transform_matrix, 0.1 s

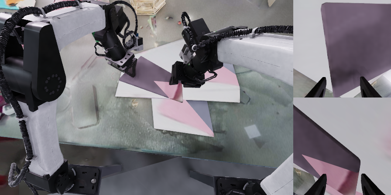R 343 -65 36, 3 32 -95, 3 -95 -31, 54. L 389 130 27, -18 -26 -95, -54 -78 32, 54. Camera 71 9 556, 37 7 -93, 7 -100 -5
right matrix: 0.999 0.029 0.028 0.343 0.019 -0.949 0.316 -0.065 0.035 -0.315 -0.948 0.036; gripper: 0.054
left matrix: 0.821 -0.542 -0.179 0.389 -0.571 -0.778 -0.263 0.130 0.003 0.318 -0.948 0.027; gripper: 0.054

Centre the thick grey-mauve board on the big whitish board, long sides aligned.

right matrix: 1.000 0.019 0.011 0.338 0.015 -0.954 0.300 -0.069 0.016 -0.300 -0.954 0.028; gripper: 0.055
left matrix: 0.826 -0.543 -0.152 0.393 -0.564 -0.783 -0.262 0.128 0.023 0.303 -0.953 0.025; gripper: 0.055
